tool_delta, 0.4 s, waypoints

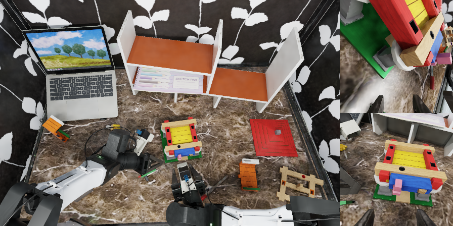R 47 721 178, -20 35 91, 96 -9 25, 54. L -45 754 218, 79 59 16, 59 -66 -46, 38. Camera 818, 0 87 49, 100 -1 0

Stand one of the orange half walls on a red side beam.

R542540505523475474531 L500500500500500500501
